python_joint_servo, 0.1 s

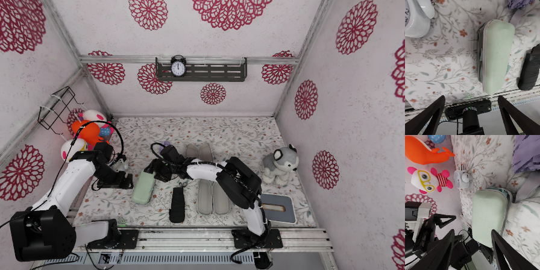R joints 54 114 75 2 -25 75, 255 171 117, 9 83 -56, -8 -55 -83, 62. L joints 4 71 53 -71 9 9, 191 291 119, 4 -15 -99, -11 -98 14, 93. Camera -140 -68 862, 65 -1 -76, 0 -100 0
right.servo_j([0.936, 1.996, 1.304, 0.029, -0.437, 1.308])
right.gripper.move(0.062)
left.servo_j([0.073, 1.243, 0.932, -1.235, 0.156, 0.160])
left.gripper.move(0.093)

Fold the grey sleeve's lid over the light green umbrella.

right.servo_j([0.917, 1.927, 1.259, 0.012, -0.445, 1.284])
right.gripper.move(0.080)
left.servo_j([0.077, 1.242, 0.956, -1.250, 0.147, 0.174])
